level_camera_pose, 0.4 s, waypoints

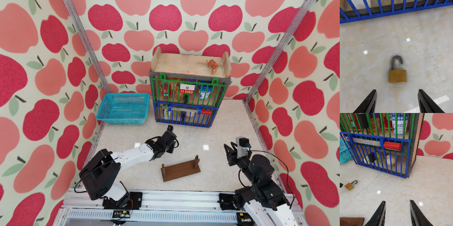R 298 648 307, -25 30 92, 97 1 26, 35. L -9 791 391, 22 78 58, 93 0 -36, 57. Camera 867, 0 78 62, 100 0 0
R575662327475530592597501526035 L498698348522578558593500464057

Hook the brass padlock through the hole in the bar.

R575665326476533591597500525035 L500706353521579558594500467058
